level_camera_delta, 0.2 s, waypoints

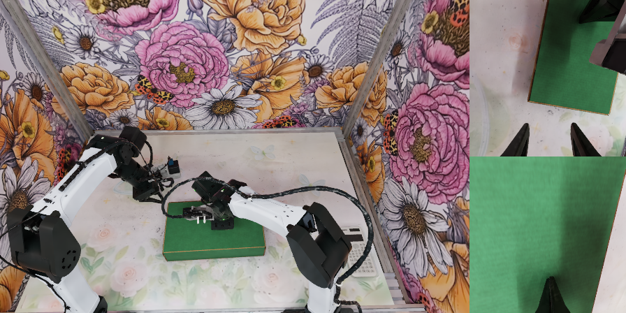R -50 807 409, -12 95 29, -5 -29 95, 0. L -228 719 440, 41 91 1, 25 -11 -96, 41. Camera 897, 0 77 63, 100 0 0

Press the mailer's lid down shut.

R506511497496501497500 L468483505514480504515
